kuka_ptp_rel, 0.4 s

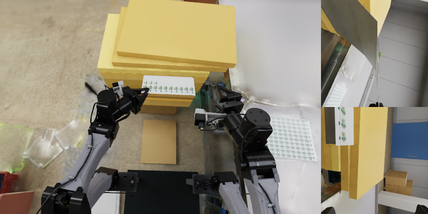R joints 5 43 51 -29 -11 -90, 282 -168 346, 89 28 -35, 36 3 93, 78. L joints -8 66 36 14 36 -94, 342 86 264, 69 -69 -24, 33 0 94, 2. Camera 20 23 916, 36 1 -93, 3 -100 0

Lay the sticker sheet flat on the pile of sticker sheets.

R: PTP_REL {A1 18.60, A2 1.03, A3 3.06, A4 -2.18, A5 14.84, A6 8.80}
R: GRIP(72.0)
L: PTP_REL {A1 0.00, A2 0.00, A3 0.00, A4 -0.06, A5 0.00, A6 0.00}
L: GRIP(0.0)
